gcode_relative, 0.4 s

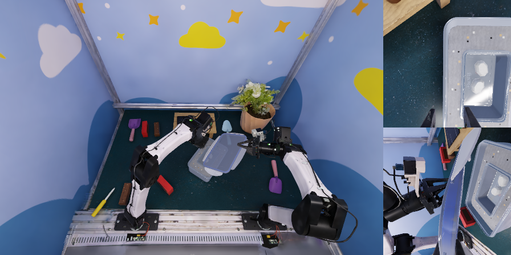R 290 -190 238, 35 87 -35, -15 -31 -94, 7. L 354 2 155, 28 -19 -94, -56 -83 0, 26. Camera -121 65 880, 63 -2 -78, -1 -100 2

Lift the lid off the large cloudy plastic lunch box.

T1 G91 G1 X-20.6 Y-40.1 Z4.1 A-2.2 B-0.2 C0.4 S1.0
T2 G91 G1 X0.0 Y0.0 Z0.0 A0.0 B0.0 C0.0 S25.9
